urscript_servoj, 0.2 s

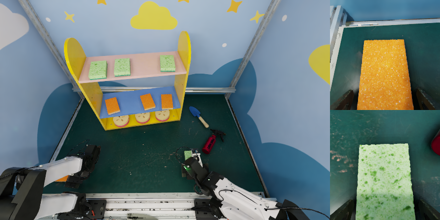R joints 42 55 11 -17 22 34, 189 -223 15, 58 1 -81, 3 -100 2, 92. L joints -6 79 21 -34 -45 -95, 150 413 17, 2 71 -70, 100 -3 1, 92. Camera -51 -55 800, 63 -2 -78, -1 -100 2
servoj([0.7390, 0.9600, 0.1913, -0.3050, 0.3843, 0.5897]) # right
rq_move(2) # right
servoj([-0.0971, 1.3816, 0.3598, -0.5971, -0.7882, -1.6528]) # left
rq_move(1) # left

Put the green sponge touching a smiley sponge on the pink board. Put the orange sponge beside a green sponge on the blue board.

servoj([0.7350, 0.9597, 0.1903, -0.3001, 0.3631, 0.5758]) # right
rq_move(19) # right
servoj([-0.0899, 1.3933, 0.3560, -0.5744, -0.7886, -1.6435]) # left
rq_move(18) # left
